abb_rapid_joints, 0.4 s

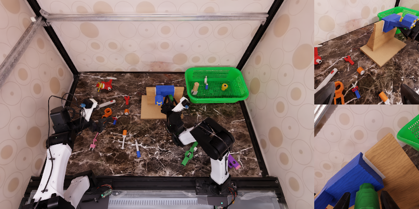R joints 46 113 41 74 38 42, 425 -88 149, 100 3 2, 3 -73 -69, 41. L joints 14 55 40 -20 51 28, 295 246 222, 70 -62 -36, -66 -75 1, 90. Camera -89 -15 912, 53 0 -85, 0 -100 0
T_ROB_R: MoveAbsJ [45.7,113.1,41.5,74.1,37.9,41.7], vmax, fine, tool0;
T_ROB_R: g_MoveTo 40.9;
T_ROB_L: MoveAbsJ [13.8,55.5,39.6,-19.9,50.6,28.2], vmax, fine, tool0;
T_ROB_L: g_MoveTo 90.2;

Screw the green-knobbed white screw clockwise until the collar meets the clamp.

T_ROB_R: MoveAbsJ [46.0,112.8,41.2,73.8,38.9,21.8], vmax, fine, tool0;
T_ROB_R: g_MoveTo 0.0;
T_ROB_L: g_MoveTo 89.5;
